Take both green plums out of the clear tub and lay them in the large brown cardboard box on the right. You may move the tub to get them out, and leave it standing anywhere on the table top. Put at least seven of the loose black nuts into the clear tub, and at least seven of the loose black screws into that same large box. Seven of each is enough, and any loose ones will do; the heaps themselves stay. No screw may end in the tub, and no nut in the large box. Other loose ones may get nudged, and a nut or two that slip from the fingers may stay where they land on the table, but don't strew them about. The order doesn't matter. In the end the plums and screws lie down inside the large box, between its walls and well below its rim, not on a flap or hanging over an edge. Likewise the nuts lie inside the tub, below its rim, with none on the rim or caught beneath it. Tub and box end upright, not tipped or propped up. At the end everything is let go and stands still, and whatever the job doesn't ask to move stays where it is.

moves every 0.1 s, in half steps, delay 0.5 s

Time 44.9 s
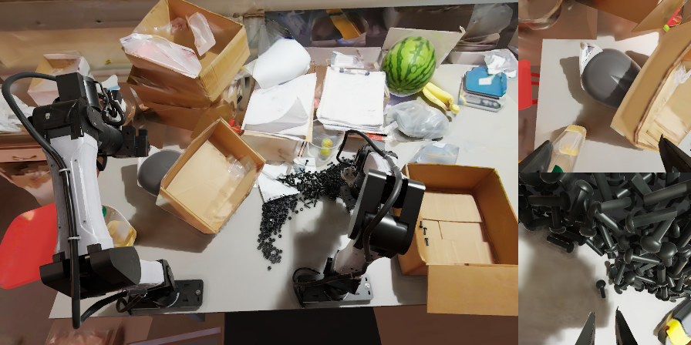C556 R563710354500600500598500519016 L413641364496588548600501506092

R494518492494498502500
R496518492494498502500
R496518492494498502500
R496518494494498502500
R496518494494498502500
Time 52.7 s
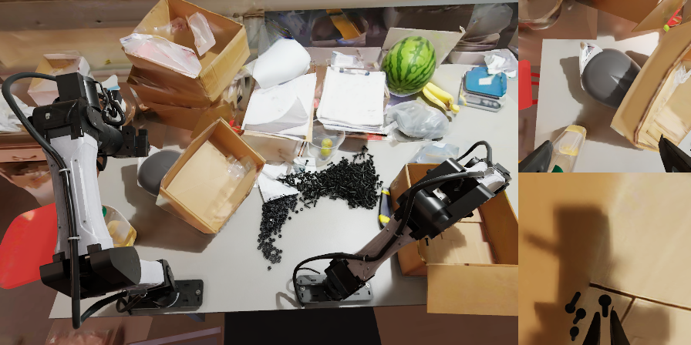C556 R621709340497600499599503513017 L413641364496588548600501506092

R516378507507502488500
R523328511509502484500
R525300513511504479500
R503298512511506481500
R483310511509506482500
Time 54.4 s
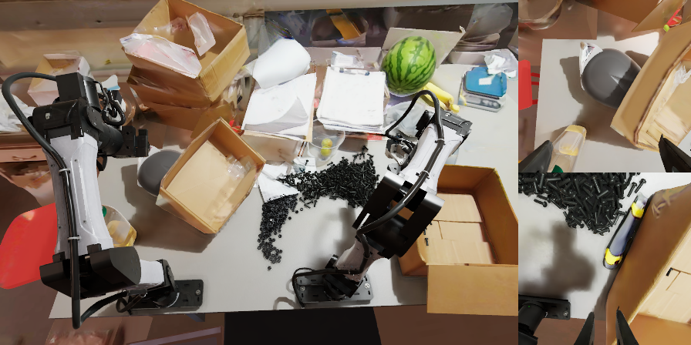C556 R578677350498600498599502516017 L413641364496588548600501506092

R395582519498528500500
R434608507496528502500
R470606495496524500500
R484590491496518500500
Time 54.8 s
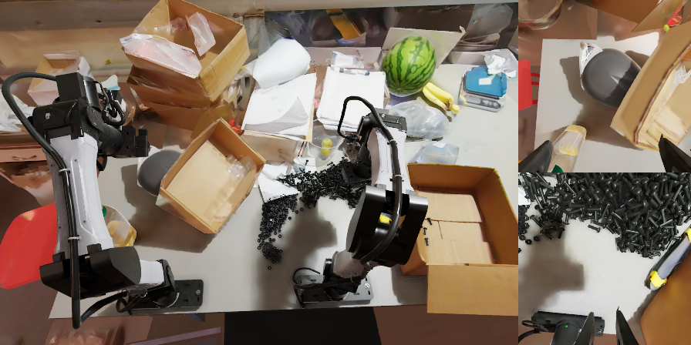C556 R551684357499600498599501516017 L413641364496588548600501506092

R492560492498512500500
R494542494498508500500
R494520496
R494508498
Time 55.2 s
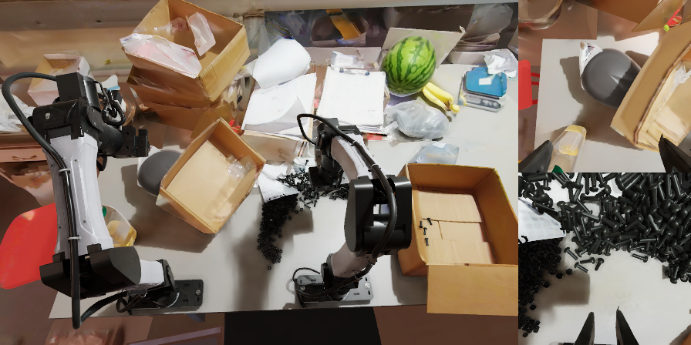C556 R538700360499600499600501507017 L413641364496588548600501506092

R496502500
R496500500
R494500500
R494500500
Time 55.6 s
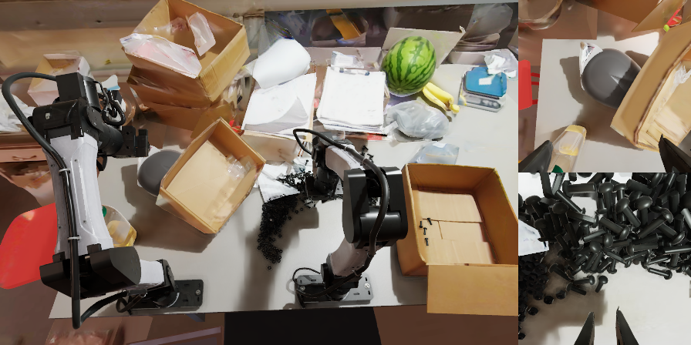C556 R537709359499600497600501504017 L413641364496588548600501506092

R496500500
R496500500
R494500500
R494500500
R494500500
R496500500
R494500500
R496500502
R496500502
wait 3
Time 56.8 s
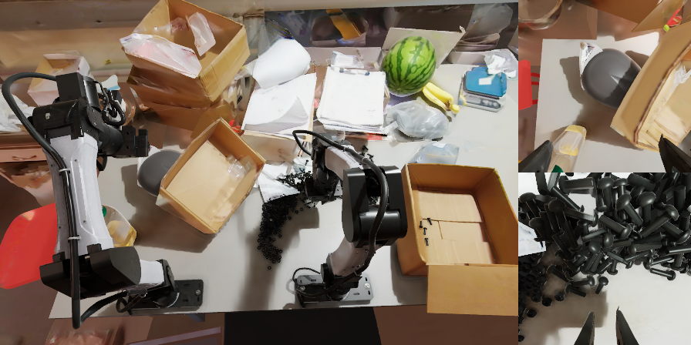C556 R537709359499600497600501503017 L413641364496588548600501506092

hold
hold
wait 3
R498508500502502500500
R494518498500506500500
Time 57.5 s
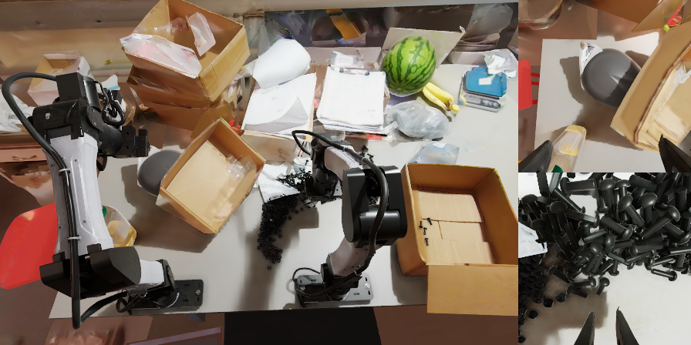C556 R537709359499600497600501502017 L413641364496588548600501506092

R494520496500506500500
R496518496498506500500
R498512496
R500506498
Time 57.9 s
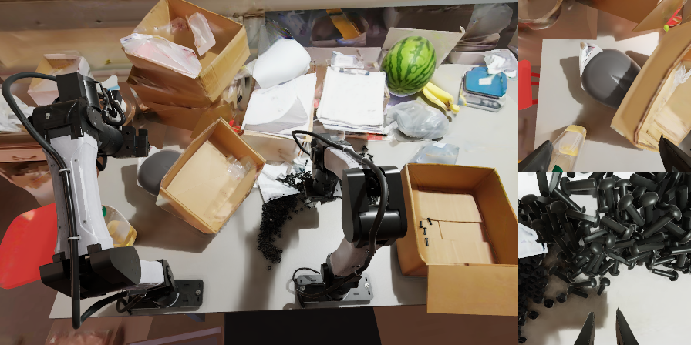C556 R536710359499600498600501502017 L413641364496588548600501506092

hold
hold
hold
hold
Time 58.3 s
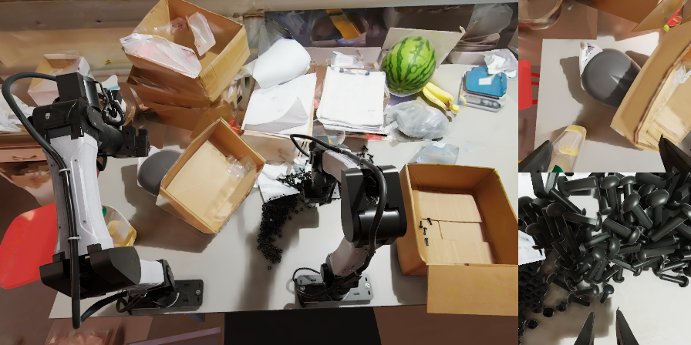C556 R536712359499600498600501499017 L413641364496588548600501506092

hold
hold
R500510500
R500518500
R500520498
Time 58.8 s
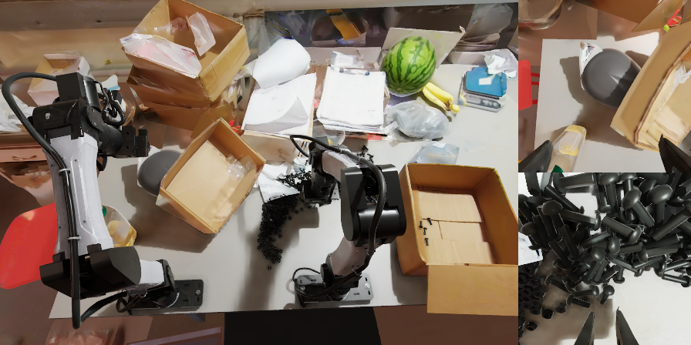C556 R536713359499600498600501499017 L413641364496588548600501506092

R500518492
R500510494
R500506496
R500504496
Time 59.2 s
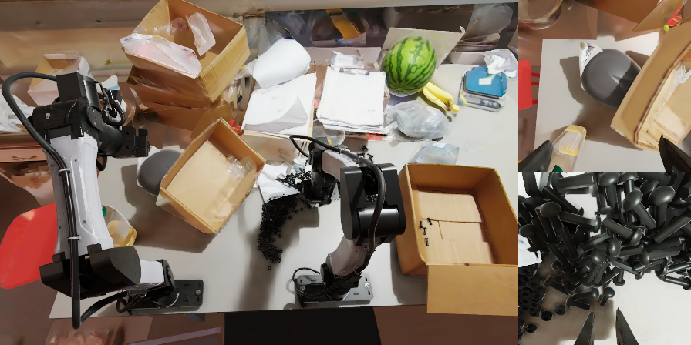C556 R536714360499600499600501499017 L413641364496588548600501506092

R500504496
R500504496
R500504496
R500502496
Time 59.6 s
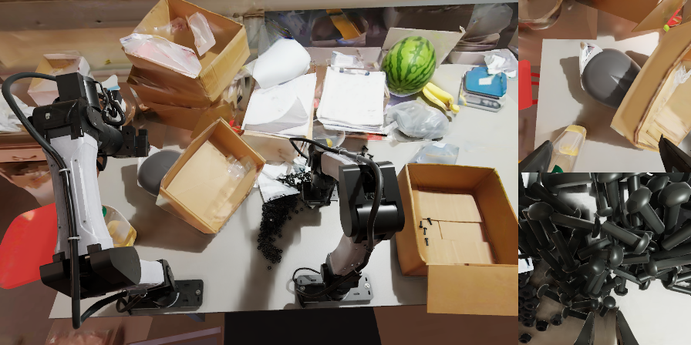C556 R536716359499600498600501499017 L413641364496588548600501506092

R500502498
R500502498
R500502498
R500502498
hold
hold
hold
hold
R500502498500500500483
R500500498500500500483
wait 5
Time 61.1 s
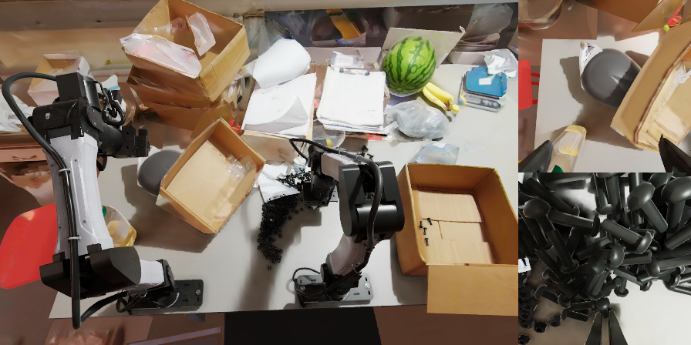C556 R536716359499600497600501499005 L413641364496588548600501506092

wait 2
R499440512506496500496
R499382524514494501496
R510330535520492501496
R522308539526490501496
R568342509520486501496
R611378492516484499496
R644414473510482497496
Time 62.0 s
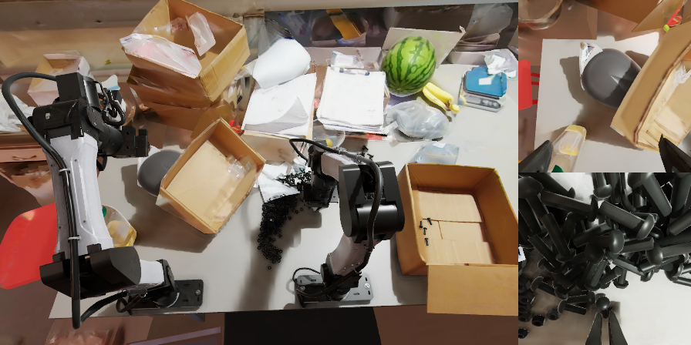C556 R536711356500600492600500499005 L413641364496588548600501506092

R654434468510474495496
R660450464506470496496
R660456460502466496496
R662458460502464496496
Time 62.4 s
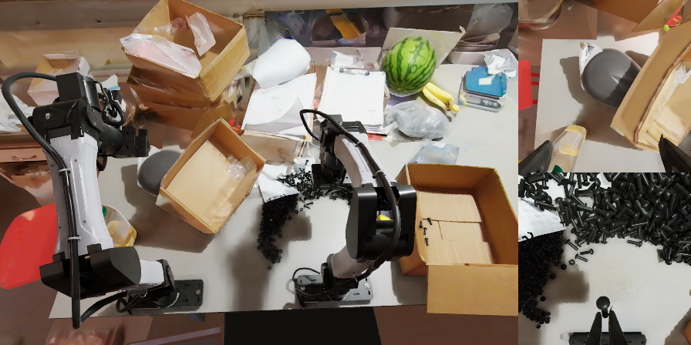C556 R545686356499600499600501499005 L413641364496588548600501506092

R662462456500464498496
R662458454500464496496
R663456452502466496496
R661464452502466496496
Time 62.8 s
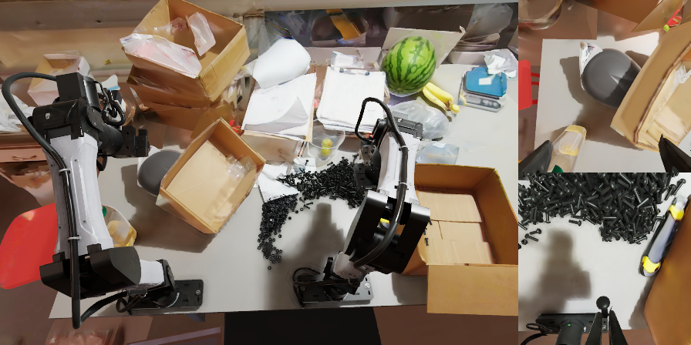C556 R571679349500600500600500501005 L413641364496588548600501506092

R661476450500468496496
R620546458500468500496
R582612466498468502496
R535644478496472506496
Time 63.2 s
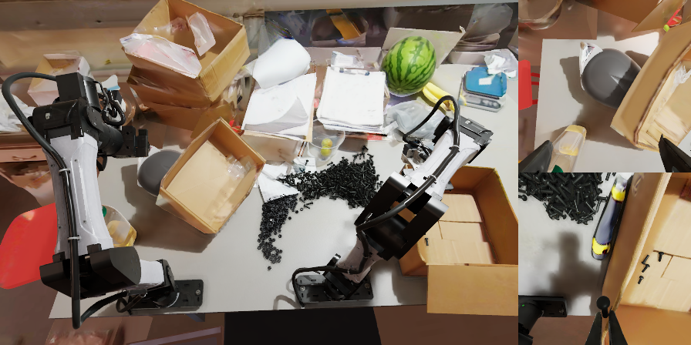C556 R598674341499600499600501508005 L413641364496588548600501506092

R505652480494476510496
R493626490496480506496
R490602494498484506496
R492570496498490504496
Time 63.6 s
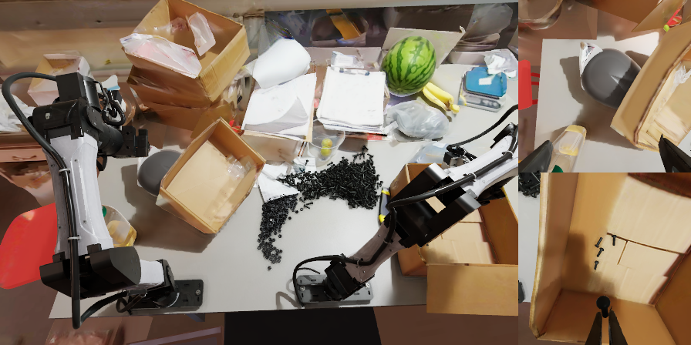C556 R621679335502600501598498519005 L413641364496588548600501506092

R496550496498496504496
R498528494
R500514496
R500508496
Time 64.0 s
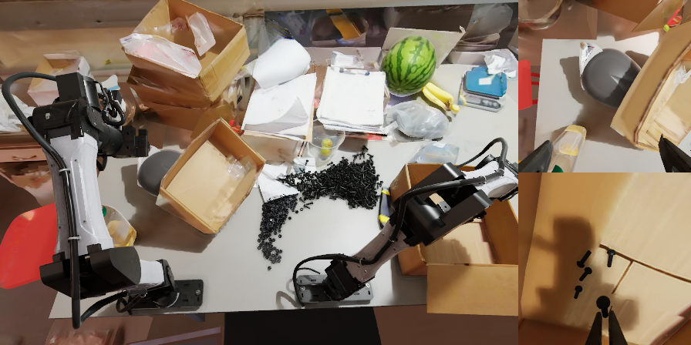C556 R621702334499600499596501528005 L413641364496588548600501506092

R502508496
R502508496
R502506496
R502508496
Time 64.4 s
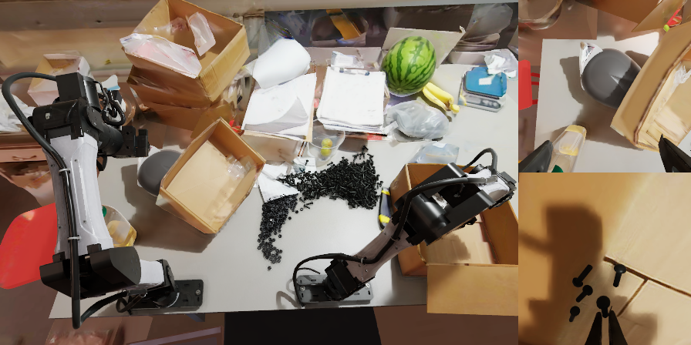C556 R620708334498600499596502528005 L413641364496588548600501506092

R502508496
R502508496
R502508496
R500508496
R500506496
R500502496
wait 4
R502502498500498500514
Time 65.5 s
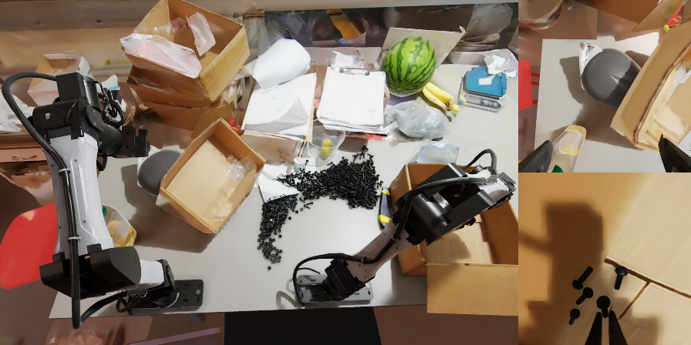C556 R620708334498600498596503529005 L413641364496588548600501506092

R500502498500498500512
R500502500500498500508
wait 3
R510442502502498494500
R518384507505494488500
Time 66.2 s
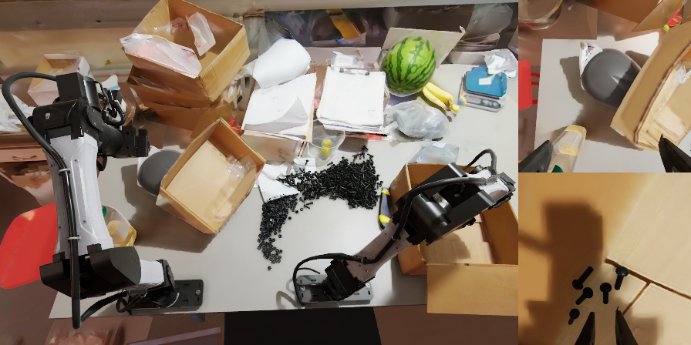C556 R620708334498600498595503530016 L413641364496588548600501506092

R523336511507490484500
R527308511509488478500
R511312511507486482500
R498330510505486488500
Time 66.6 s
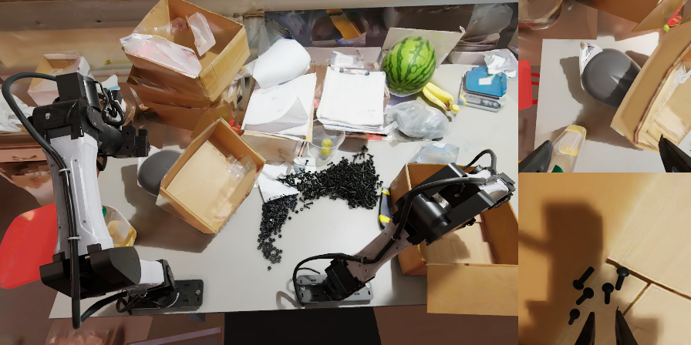C556 R620708334497600498595504530016 L413641364496588548600501506092

R443378515504486490500
R393424525504486492500
R354470535504486494500
R348492536504492494500
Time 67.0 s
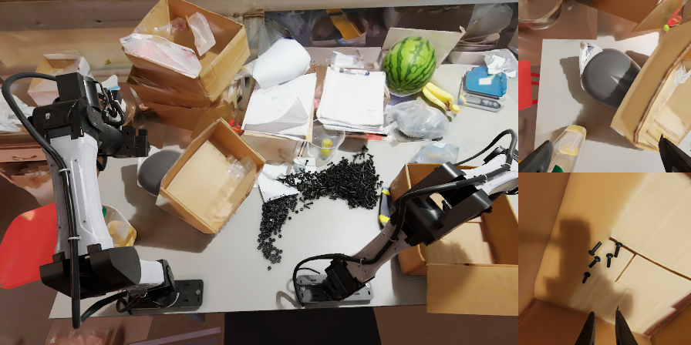C556 R620684334496600498594504535016 L413641364496588548600501506092

R352508537506496494500
R356518537504500496500
R354518535504502498500
R354518535506504498500
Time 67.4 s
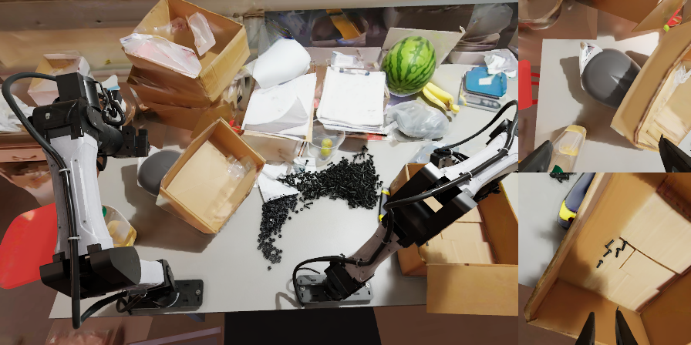C556 R606672337497600497589504545016 L413641364496588548600501506092

R354518535506506498500
R354520535506508498500
R356526535504510500500
R356532533500510500500
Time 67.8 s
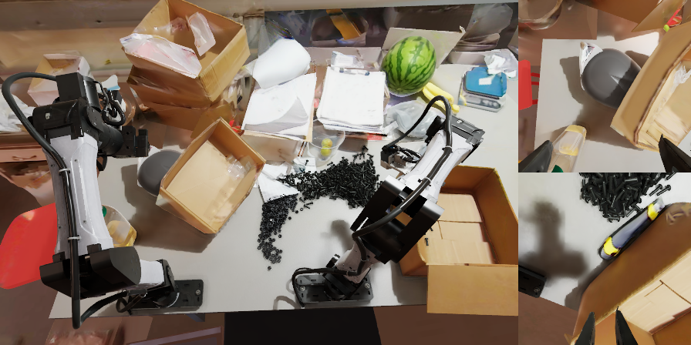C556 R581676344498600497584503555016 L413641364496588548600501506092

R362544531500510500500
R368556529500510500500
R411582516498510500500
R448598505498510500500
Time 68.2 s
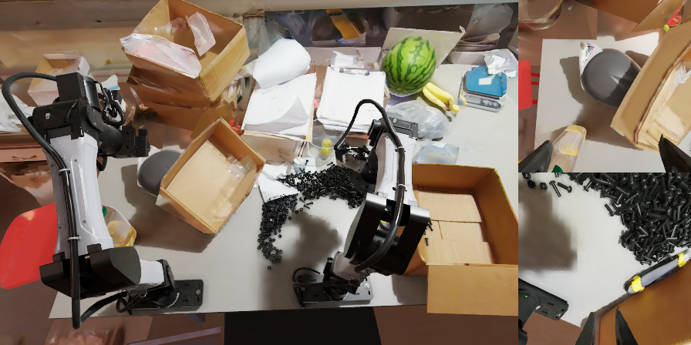C556 R556682351499600497578502562016 L413641364496588548600501506092

R480594493496508500500
R493580490496502500500
R496552492
R496534494498504500500
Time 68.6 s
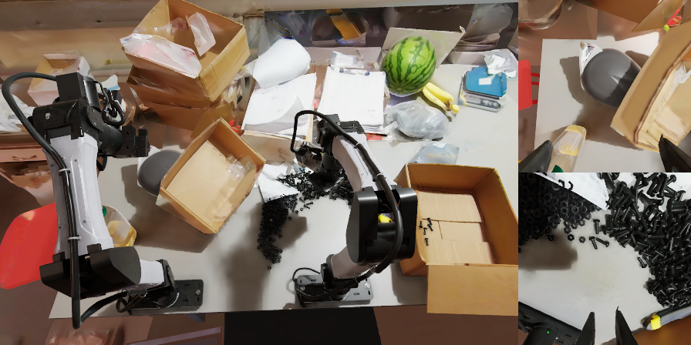C556 R534692358500600499575501566016 L413641364496588548600501506092

R496514498
R496504500
R496500502
R494498502
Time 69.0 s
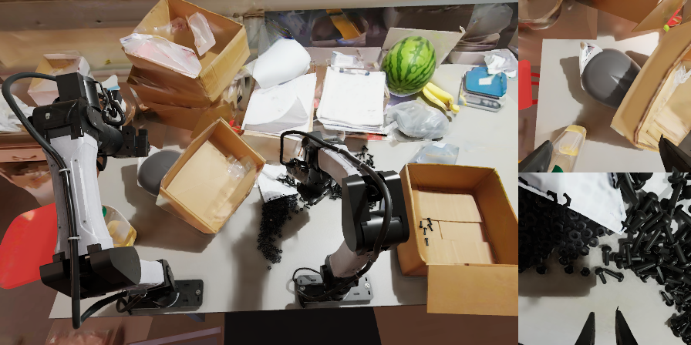C556 R532707357500600497576502565016 L413641364496588548600501506092

R496498502
R496498500
R496498500
R496498500
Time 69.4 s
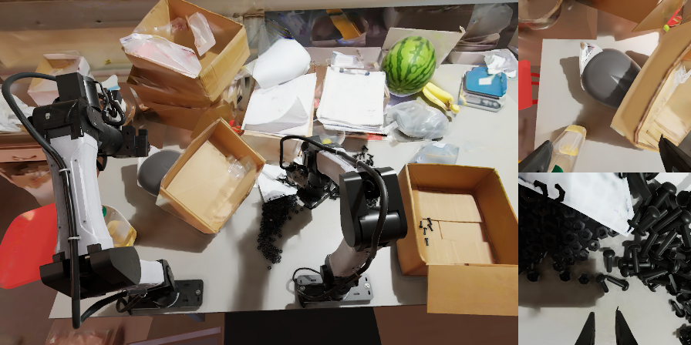C556 R532710357500600496576502565016 L413641364496588548600501506092

R494498502
R496498502
R496498502
R496498502
R496498502
R496498502
R496498502
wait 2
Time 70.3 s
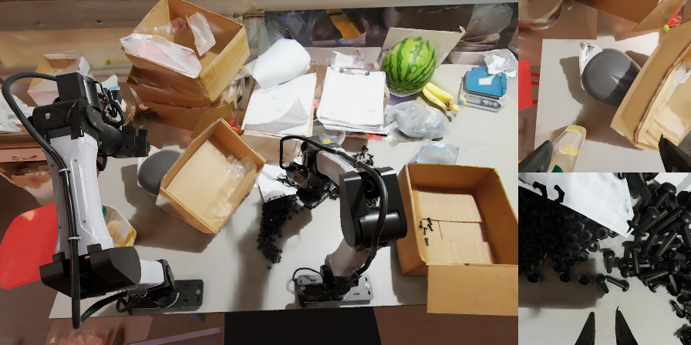C556 R532710357500600496577502564016 L413641364496588548600501506092

hold
hold
R500512498502504500505
R500526494502508500505
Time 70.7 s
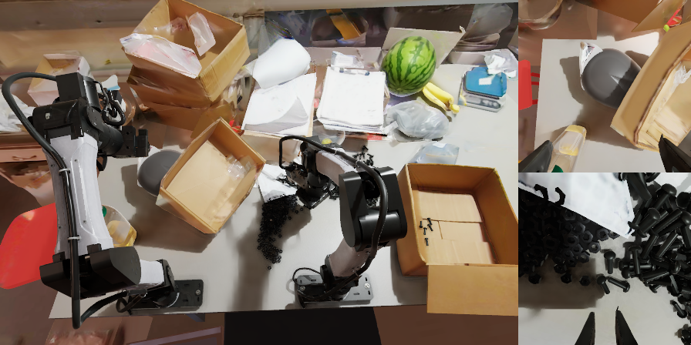C556 R532710357500600496577502563016 L413641364496588548600501506092

R501532488498508500500
R501530488
R500522494
R500518494
R500510494
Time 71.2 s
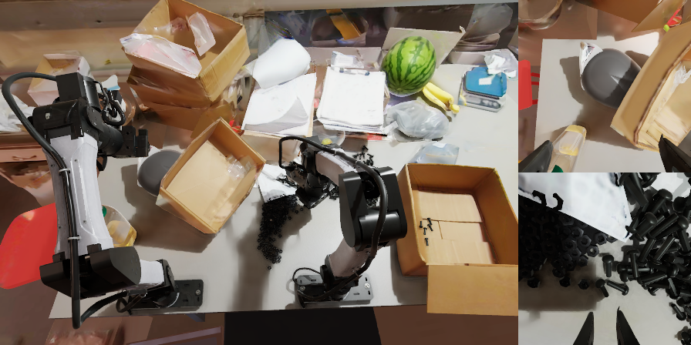C556 R532711357500600499578501562020 L413641364496588548600501506092

R500506494
R500504496
R500504496
R500504496
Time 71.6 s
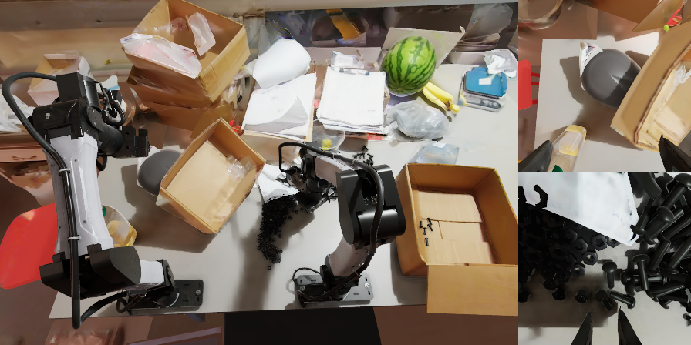C556 R532715357500600498580501560020 L413641364496588548600501506092

R502504496
R502504496
R500504496
R500502496
R500502496
R500502496
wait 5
R493492520504500502500
R486482539510498502500
R486482543510498502500
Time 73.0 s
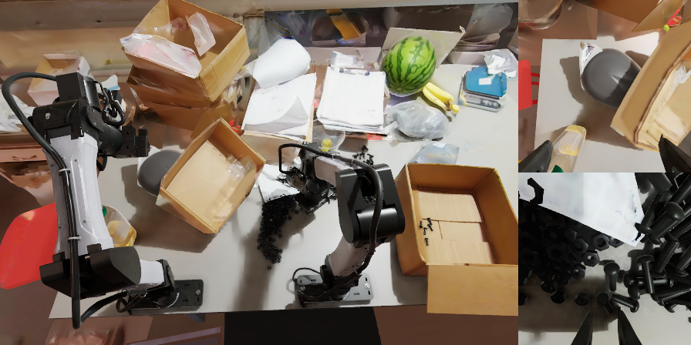C556 R532716356500600497580502560020 L413641364496588548600501506092

R486482543510500502500
R493494518504502502500
R498504498498500500500
hold
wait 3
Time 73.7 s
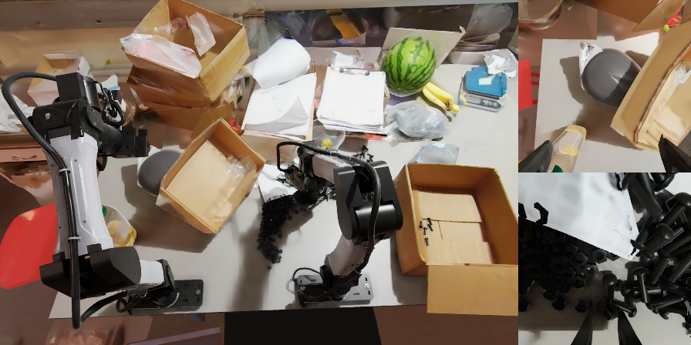C556 R530716358500600498579501561020 L413641364496588548600501506092

R500500500500500500479
R500500500500500500479
R500500500500500500495
hold
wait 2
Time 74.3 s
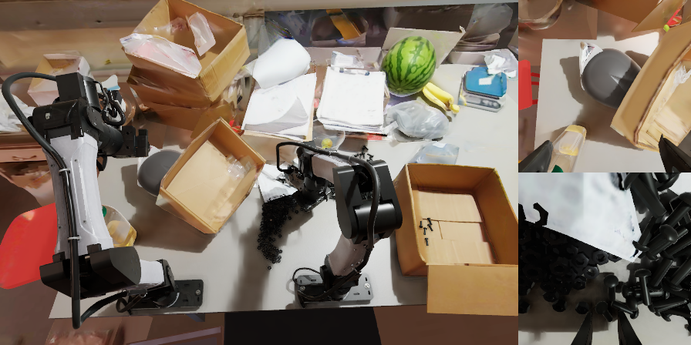C556 R530716358500600497579502561005 L413641364496588548600501506092

hold
hold
hold
R497444512506506502496
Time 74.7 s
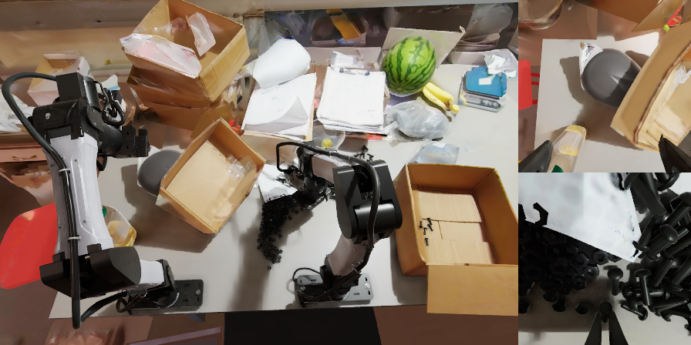C556 R530716358500600497579502561005 L413641364496588548600501506092

R495388524512510503496
R504336532518522505496
R512312539526532505496
R556338511522536503496
R597370491518538501496
R632408473514536501496
R644432467514530499496
R650450459508522498496
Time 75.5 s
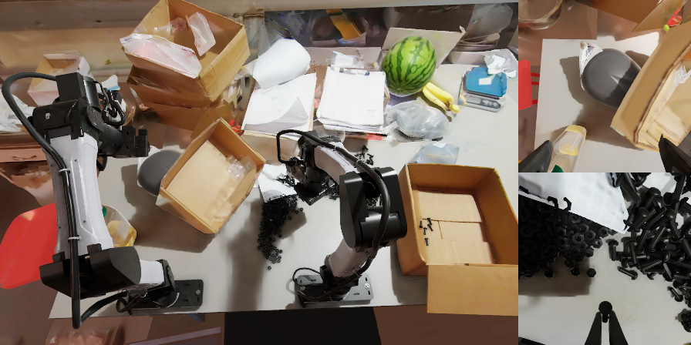C556 R531697357500600496583502555005 L413641364496588548600501506092

R650458457504516498496
R652456456504514496496
R652454456504512496496
R653456452504512496496
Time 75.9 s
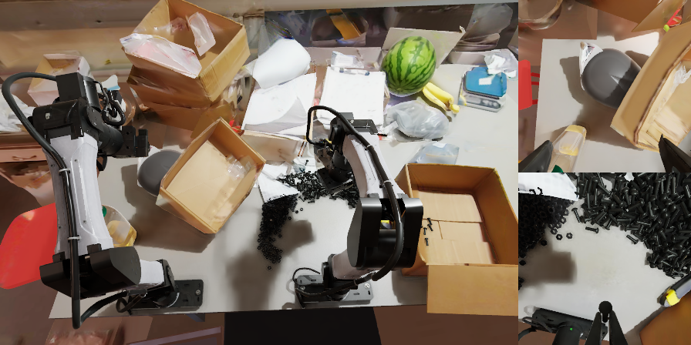C556 R550683352499600499595501531005 L413641364496588548600501506092

R655454450504512496496
R653456446502512496496
R653456446502514496496
R651474445502518496496
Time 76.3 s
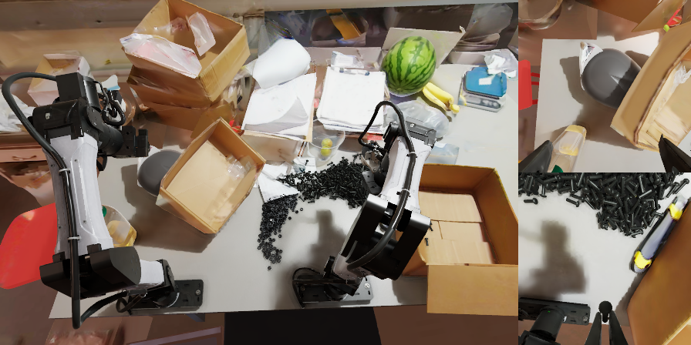C556 R575678344499600499599501513005 L413641364496588548600501506092

R651490445502522494496
R602558455500526498496
R558616467500530502496
R517640477498530506496
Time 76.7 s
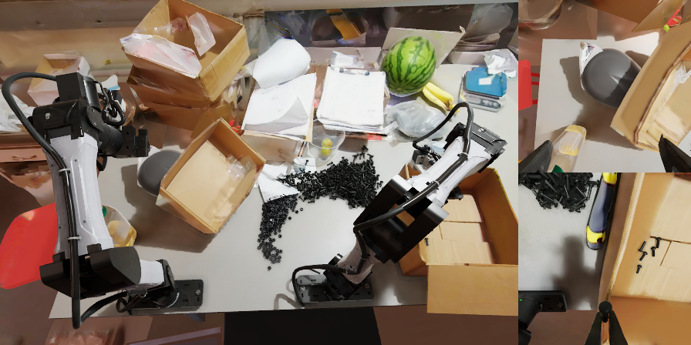C556 R600673335498600499600502498005 L413641364496588548600501506092

R497640480498532510496
R493610490498524506496
R490588496498518504496
R494558496500512502496
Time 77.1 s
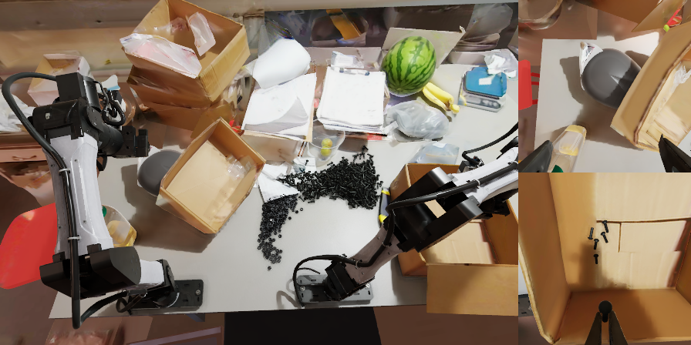C556 R620681329501600501599499484005 L413641364496588548600501506092

R496542494500508502496
R500520496
R502508496
R502502496
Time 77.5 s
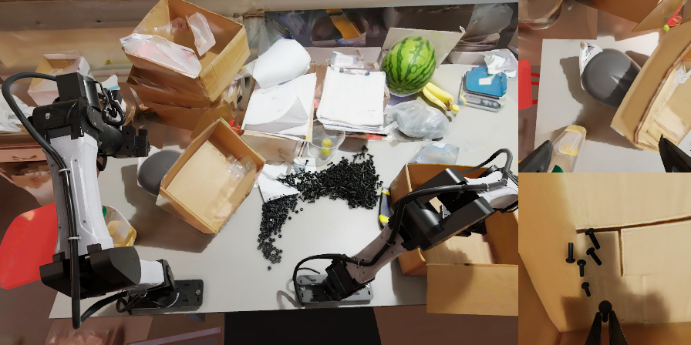C556 R620703328498600499596502473005 L413641364496588548600501506092

R502502496
R502502496
R502502496
R504500496
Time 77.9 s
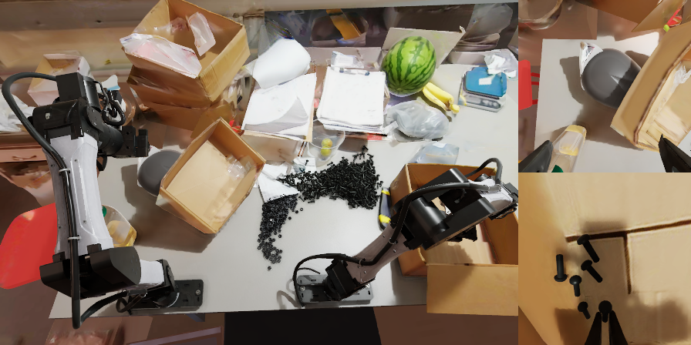C556 R619708328497600499596502471005 L413641364496588548600501506092

R504500496
R502500498
hold
R502500496
R504500496
R502500496
hold
hold
R502500498
R502500498
hold
hold
hold
R502500498500500500526
R502500500500500500526
R502500500500500500517
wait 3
R510440504504506496500
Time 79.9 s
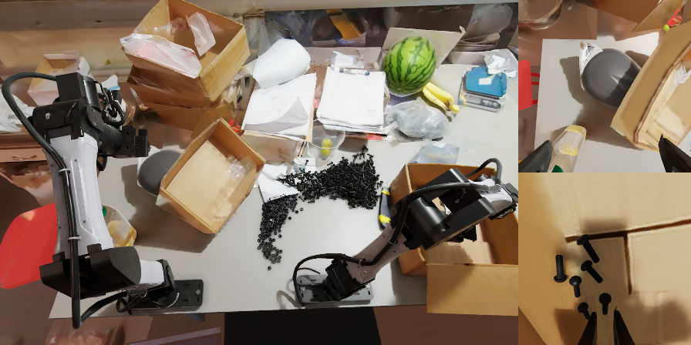C556 R619708328497600499595502470029 L413641364496588548600501506092

R520382509506512490500
R523334513511524487500
R523310511513534485500
R501318522510544491500
